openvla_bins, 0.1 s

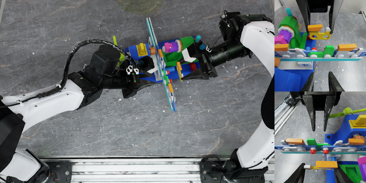R 143 -66 742, -83 35 44, -22 -92 31, 51. L 38 -38 746, 84 -2 54, 22 92 -31, 26. Camera 815, 1 -32 -95

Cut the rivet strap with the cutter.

126 128 128 128 128 127 123 128 128 128 128 128 128 69
